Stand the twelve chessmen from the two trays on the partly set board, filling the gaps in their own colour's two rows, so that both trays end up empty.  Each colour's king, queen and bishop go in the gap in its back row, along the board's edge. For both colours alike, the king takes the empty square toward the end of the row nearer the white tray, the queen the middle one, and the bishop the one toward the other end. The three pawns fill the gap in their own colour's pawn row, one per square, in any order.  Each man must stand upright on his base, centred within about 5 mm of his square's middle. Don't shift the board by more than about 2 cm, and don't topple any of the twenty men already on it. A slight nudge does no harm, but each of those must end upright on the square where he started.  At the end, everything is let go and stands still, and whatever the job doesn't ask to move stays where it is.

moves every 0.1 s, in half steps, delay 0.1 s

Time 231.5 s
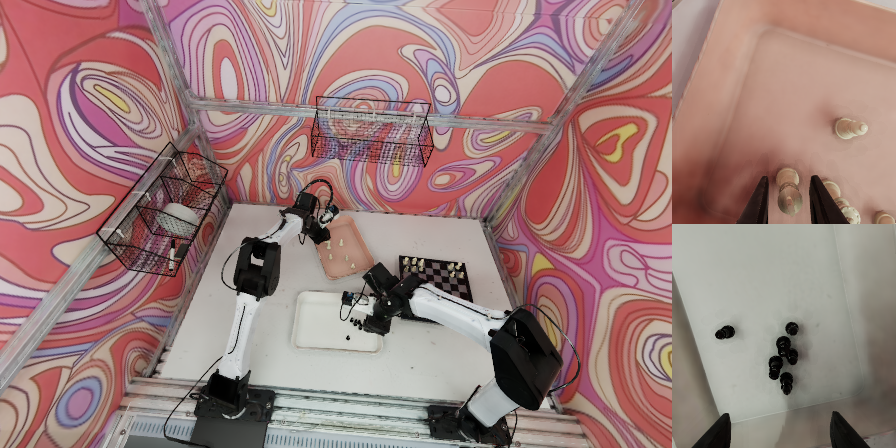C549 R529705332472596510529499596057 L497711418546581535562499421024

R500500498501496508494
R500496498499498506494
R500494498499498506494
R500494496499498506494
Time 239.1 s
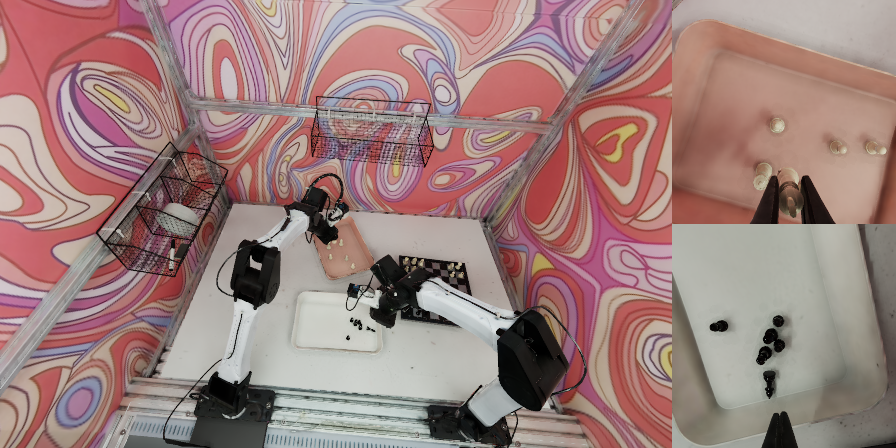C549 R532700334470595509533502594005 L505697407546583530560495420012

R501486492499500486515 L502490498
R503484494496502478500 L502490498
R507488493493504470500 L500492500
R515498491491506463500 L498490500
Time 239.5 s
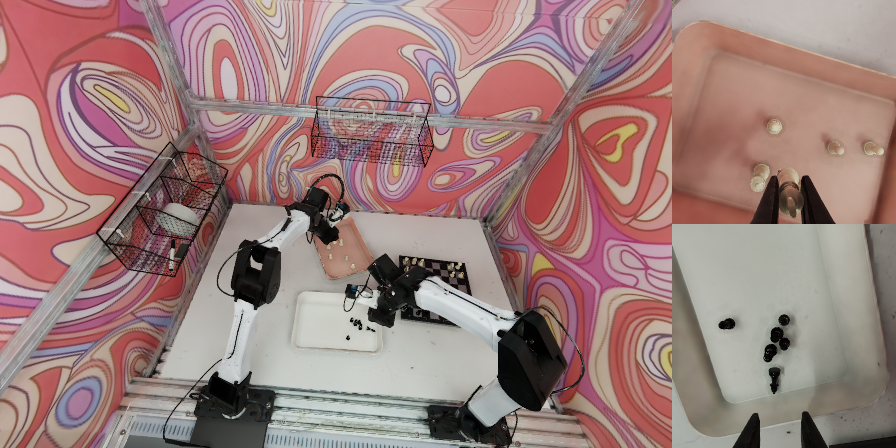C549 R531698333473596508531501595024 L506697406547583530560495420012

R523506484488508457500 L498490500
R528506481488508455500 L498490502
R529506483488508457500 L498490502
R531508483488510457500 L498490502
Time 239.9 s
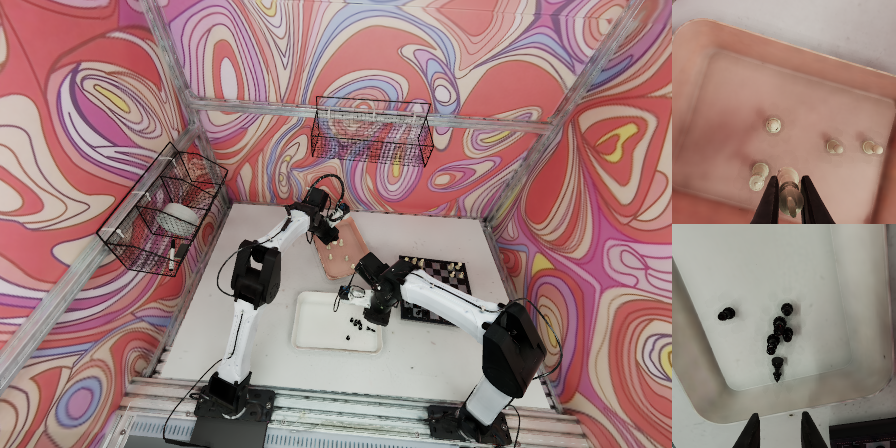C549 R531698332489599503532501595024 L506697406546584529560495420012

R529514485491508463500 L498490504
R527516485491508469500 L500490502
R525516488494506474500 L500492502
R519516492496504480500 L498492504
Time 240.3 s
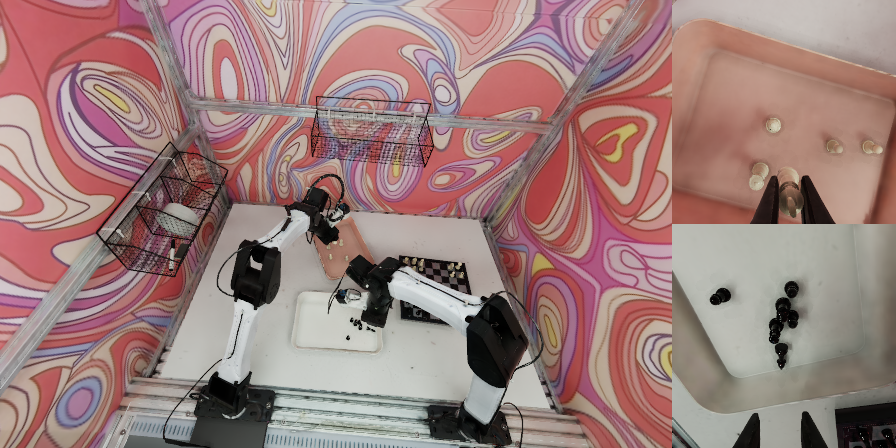C549 R533700330502600498534501594024 L506697406546583530560495420012

R514516497499504484500 L500496502
R512516497501502486500
R510516497501502488500
R510512497501502490500
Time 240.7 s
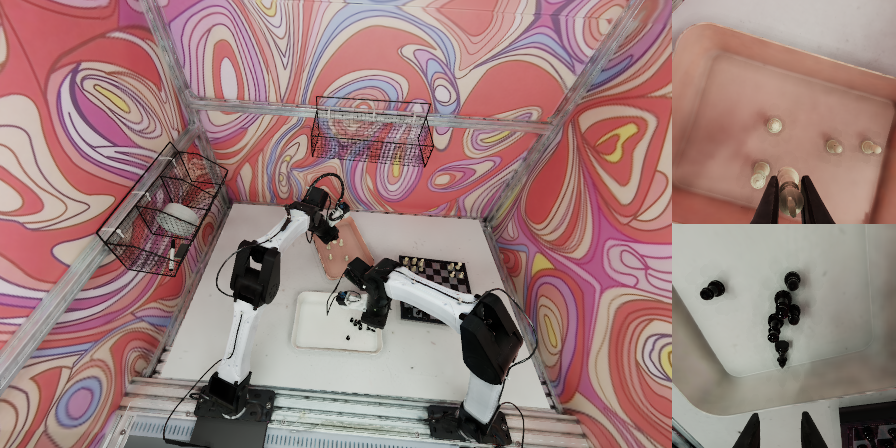C549 R534702330506600497535501594024 L506696406546583530560496420012

R510512497499502490500
R512512495499502488500
R514512495499502488500
R512510495499502490500
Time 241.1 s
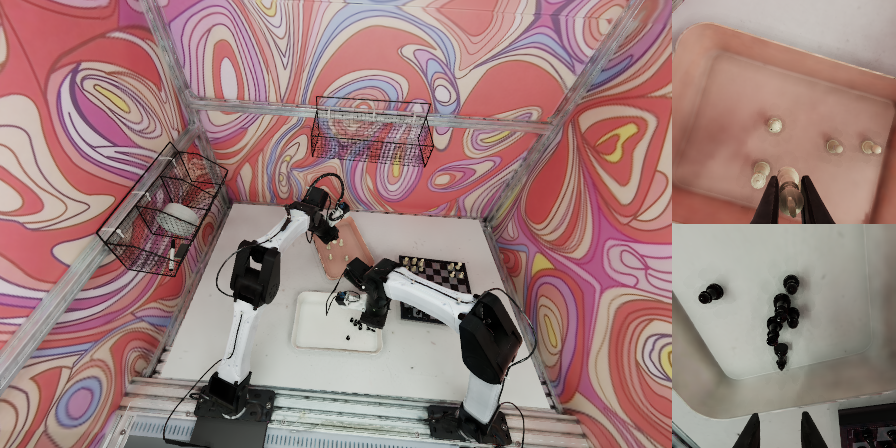C549 R534702330506600497535501594024 L506696406546583530560496420012

R512508495499502490500
R512508495499502490500
R510506495497500492500
R508502495
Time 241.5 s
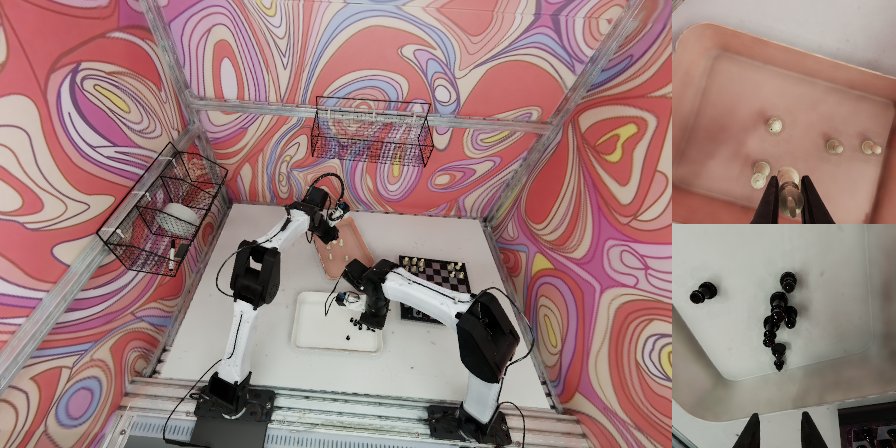C549 R534703330508600497535499594024 L506696406546583530560496420012

R506500495
R504498498
hold
hold
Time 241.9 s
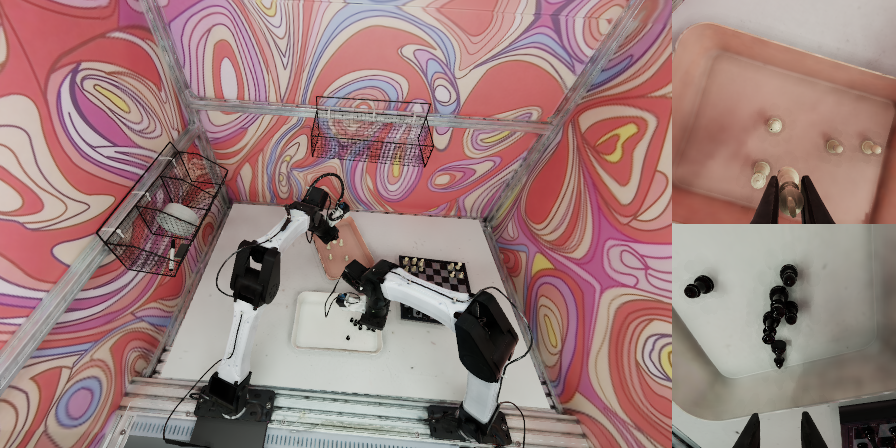C549 R535704330510599497535500594024 L506696406546583530560496420012

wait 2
R492506501
R484516501500496502500
R484530501
R486540501
R490536501
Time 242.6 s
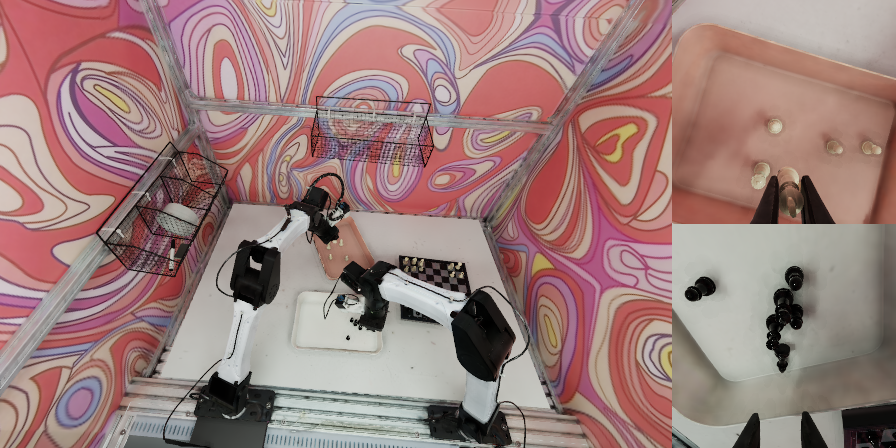C549 R534706329511599496534500594024 L506696406546583530560496420013

R492534503
R492530503
R492528503
R492526501
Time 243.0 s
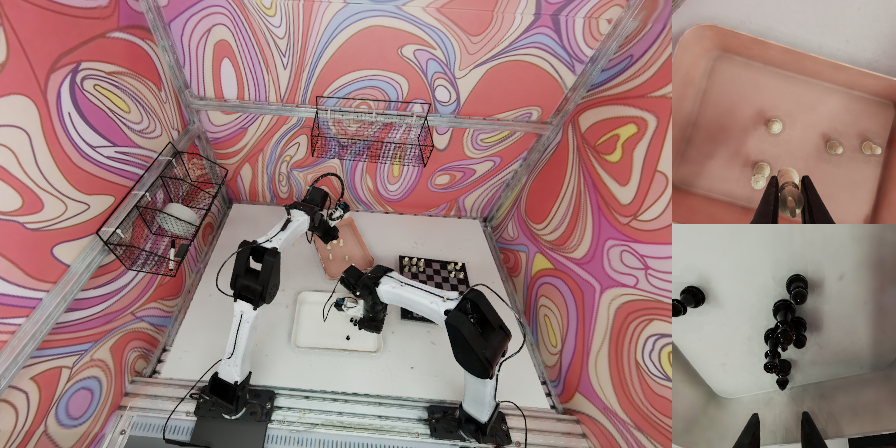C549 R534710329511599496534500594024 L506696406546583530560496420013

R494526503
R494524501
R494522501
R494522501
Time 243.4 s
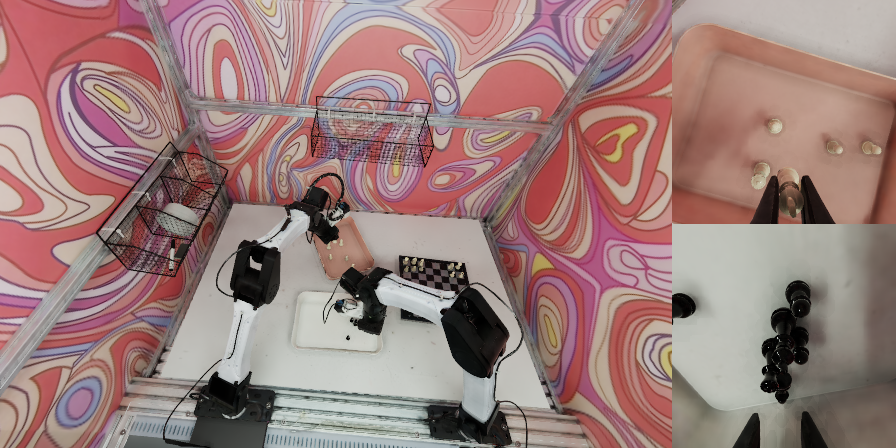C549 R534713329511599496534500594024 L506696406546583530560496420013

R494518501
R496514500
R496510500
R496508498
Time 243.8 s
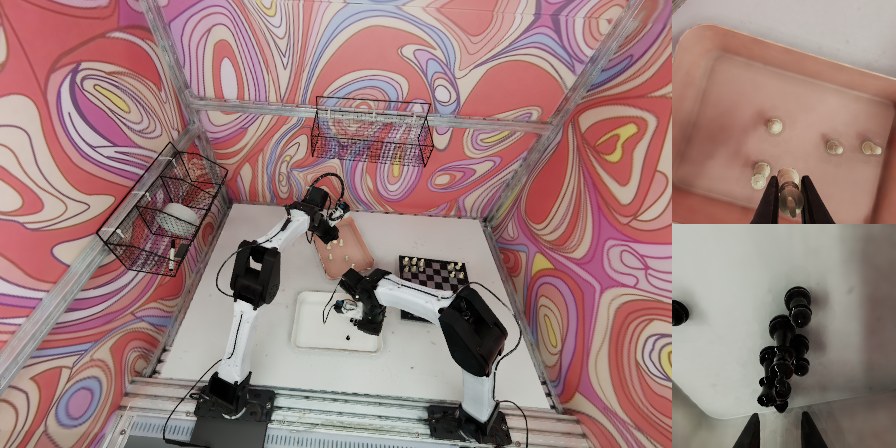C549 R534714330511599496534500594024 L506696406546583530560496420013

R496508498
R498508498
R498508498
R498506498
hold
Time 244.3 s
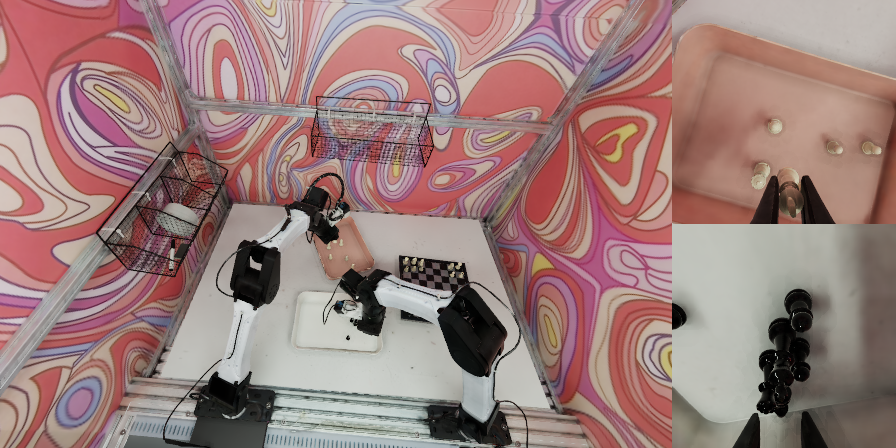C549 R534715330511599497534500594024 L506696406546583530560496420013

hold
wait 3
R502502500
R502504500
R502506500
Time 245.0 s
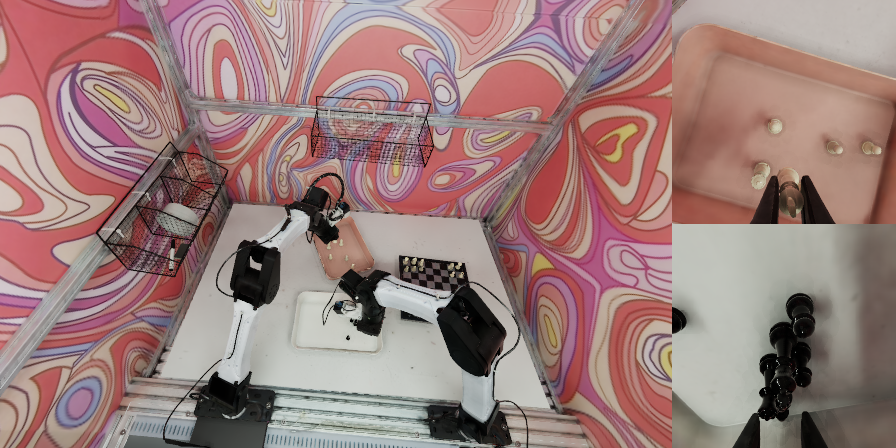C549 R534715330511599497534500594024 L506696406546583530560496420013

R502508502
R502508502
R500508504
R500508504
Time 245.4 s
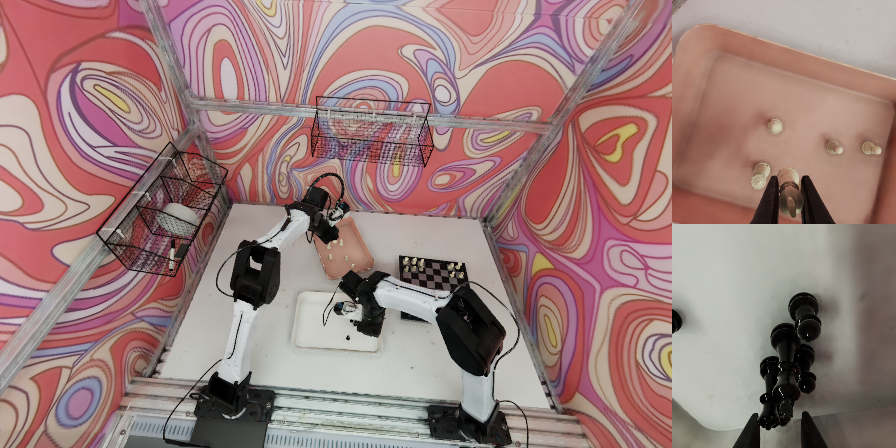C549 R534716329511599497534500594024 L506696406546583530560496420013

R500508504
R502508502
R502508502
R500508504
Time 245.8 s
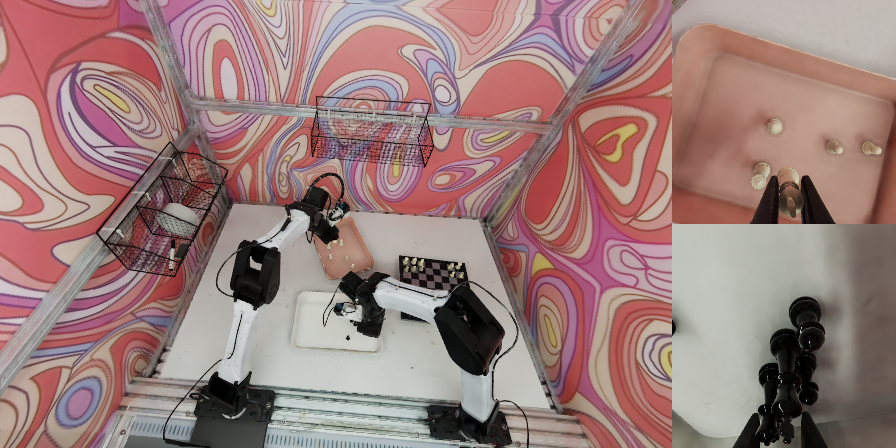C549 R534718329511599497534500594024 L506696406546583530560496420013

R500508504
R500504504
R500504504
R500504504
R500504504
R500504504
R500504504
R500504502
R500504502
R498504502
R498504502
R500500500
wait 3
R500500500500500500495
R500500500500500500495
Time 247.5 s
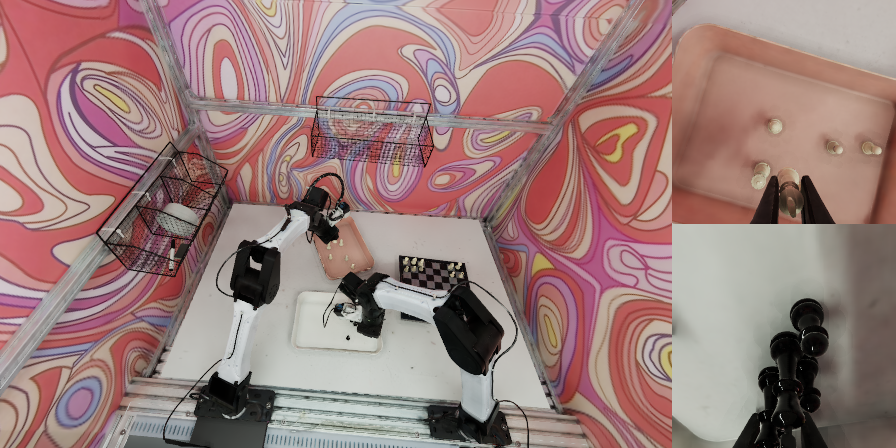C549 R534718329511599497533500594023 L506696406546583530560496420013

R500500498500500500494
R500500496498500500494
R500500496498500500494
R500500496498500500494
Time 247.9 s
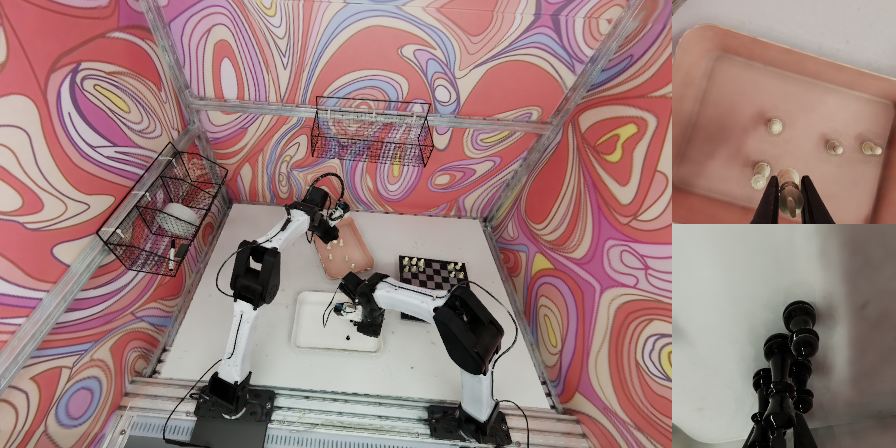C549 R534718330511599498533498594015 L506696406546583530560496420013

R499500494496500500495
R501500494496500500495
R501500494496500500495
R501500494496500500495
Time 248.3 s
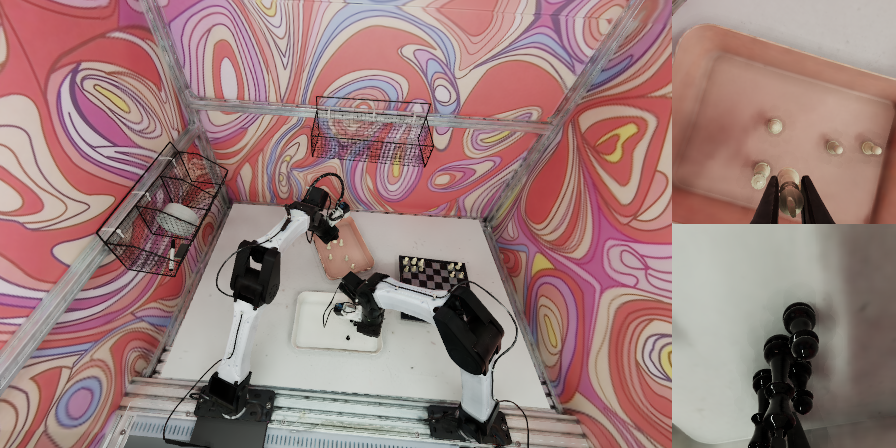C549 R534718330511599498533498594010 L506696406546583530560496420013

R499500494496502500495
R499500494498502500507
R499500494
R501500494
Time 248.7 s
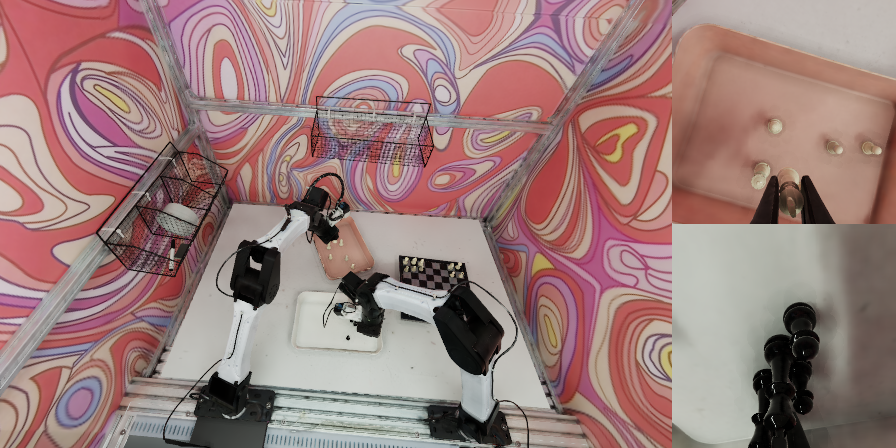C549 R534718330511599498533498594010 L506696406546583530560496420013

R502500496
R502500496
R502500496
R501500494
R501500494
R501500494
R502500496
R502488496 L507492491
R502478496 L514484483
R501468494 L530480459502496500500
R500458498 L545478440502494500500
R500456502 L539478442502492500500
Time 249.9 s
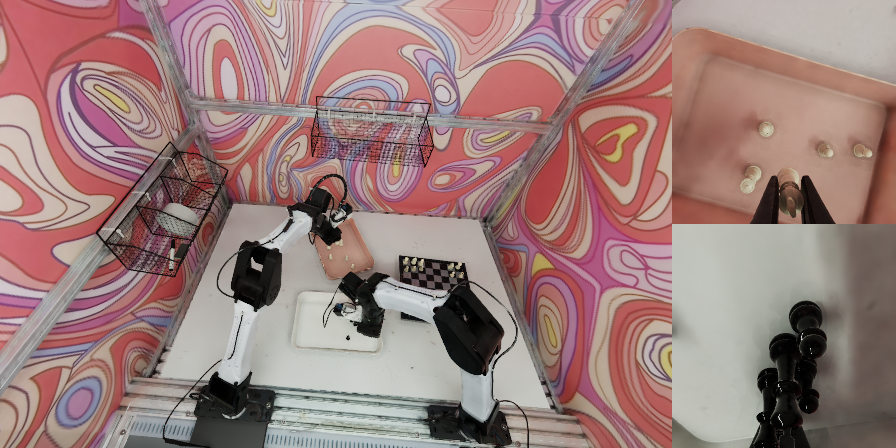C549 R534718329511599496533500594010 L509696403546584530560496420013

R497448510 L543478448504490498500
R493442515508500501500 L537488448506488499500
R493440515508500503500 L533500445502486500500
R495426514508500503500 L526500459502488500500
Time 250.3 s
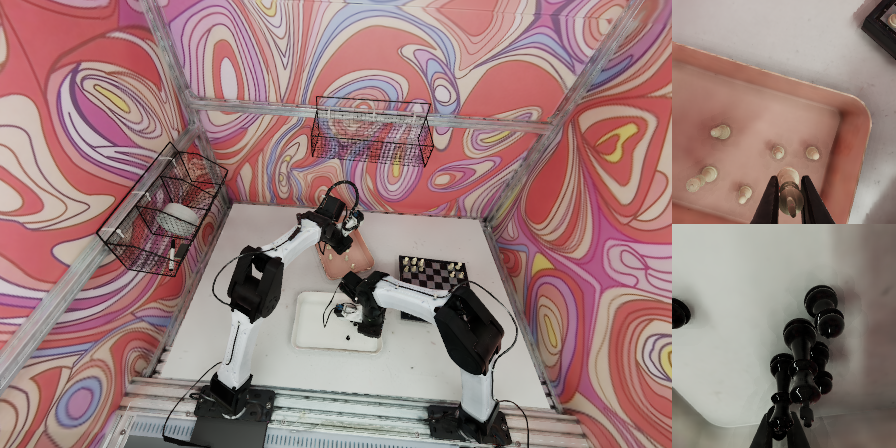C549 R534716328512599493533503594010 L517693392546583531561496421013

R497412514508502503500 L518494478504490500500
R503394514510500503500 L507494487504490500500
R511382511510498503500 L504498484504490500500
R542394500510494503500 L506498477502490500500
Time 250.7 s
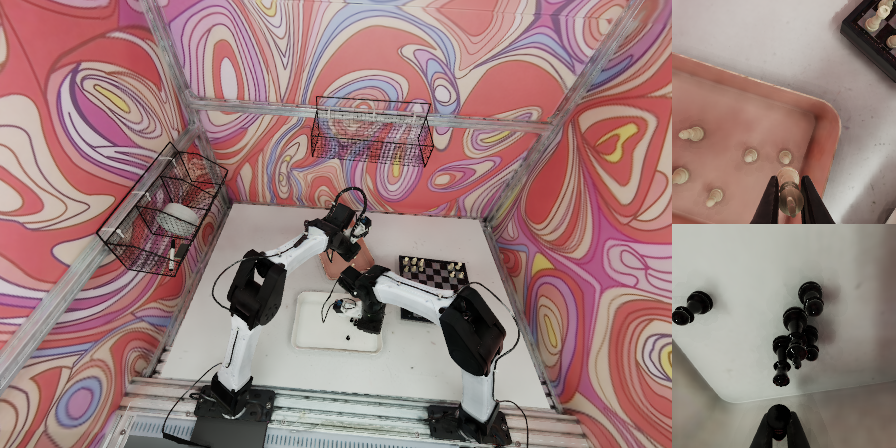C549 R533709329511599493533503594010 L522693388545583533563497422013

R570410496508492501500 L514498473502492500500
R585426490508490499500 L518496472502494500500
R595446487506488497500 L514498473502492500500
R597462485508484497500 L512500473502492500500
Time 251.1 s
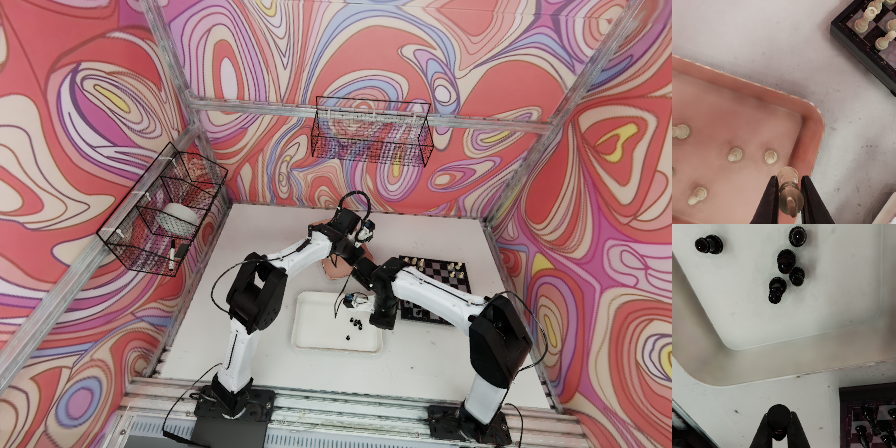C549 R541700328509599494531503595010 L526693383545583534564498423013

R601468487508482497500 L512502473502492500500
R574470495510484497500 L506500481504492500500
R570470502512484497500 L506502481504492500500
R578474499512482497500 L506504481504492500500
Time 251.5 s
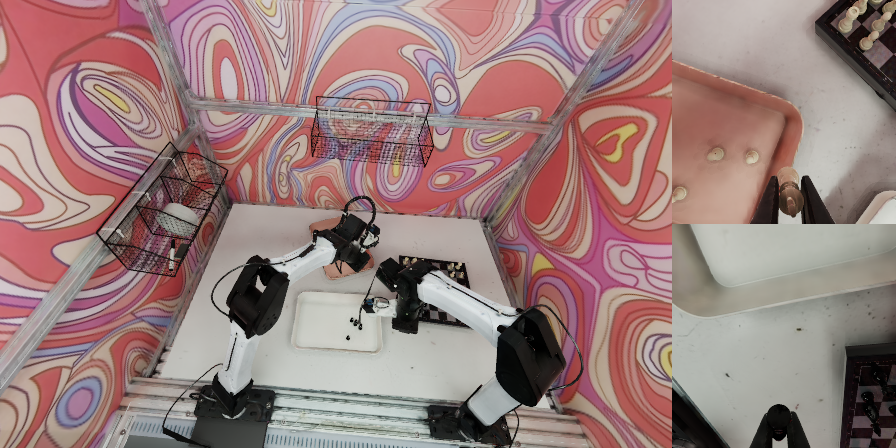C549 R555698324509599492527505596010 L529694379544582535565498424013

R596476493512482497500 L510504477502492500500
R576474499512486497500 L508502481502494500500
R572474501514482497500 L506504481502494500500
R578478497512482495500 L506508481502494502500
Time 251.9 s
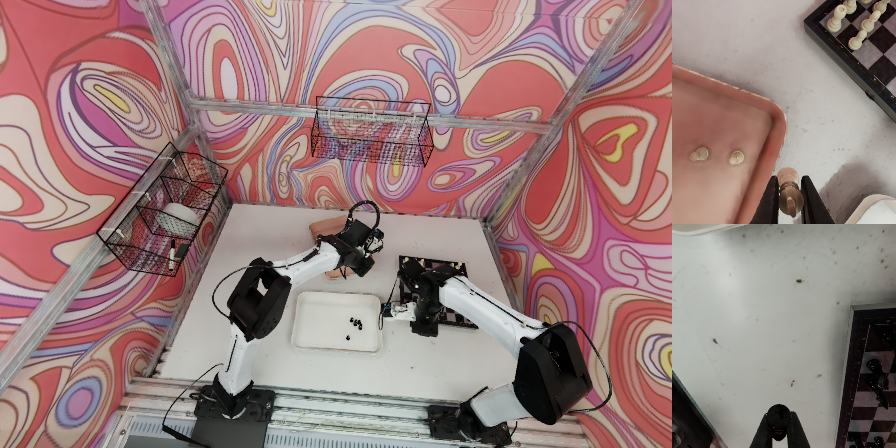C549 R566697322508599493522505597010 L532694376544582536566498425013

R595480489510480495500 L508512477502492502500
R576478495510484495500 L506508481502494500500
R574478495509480493500 L503516484502494500500
R580482493509480493500 L501518486504494500500
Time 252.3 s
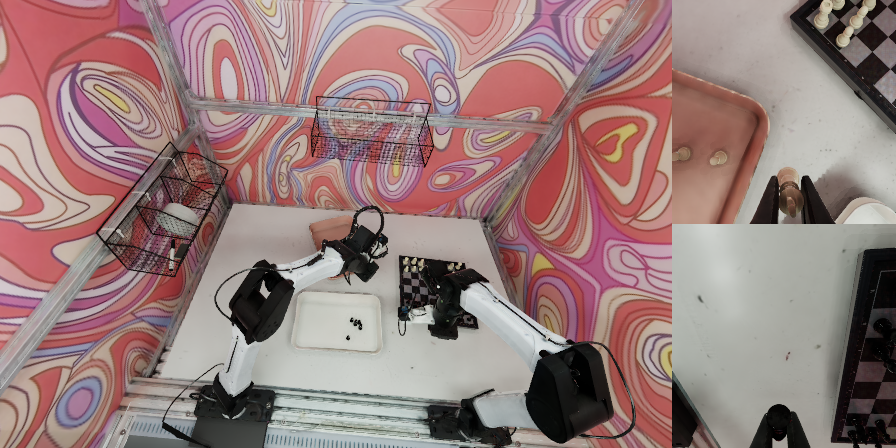C549 R577697321507600495518504598010 L534696372543582537566498425013

R597484487507480491500 L503522486504494500500
R578480493509484491500 L503516488504494500500
R574490493509480491500 L501518494504494500500
R579500491507478491500 L498524498504494500500
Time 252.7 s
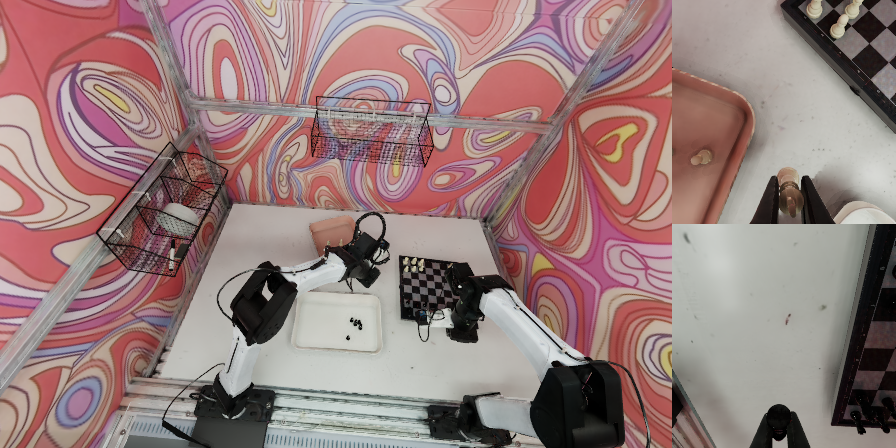C549 R589697319507600495513504599010 L536699370543582537567499426013

R589506486507480491500 L494532497
R578518493507480491500 L494540497
R560532498509480489500 L494542497
R541536504507482489500 L494542499
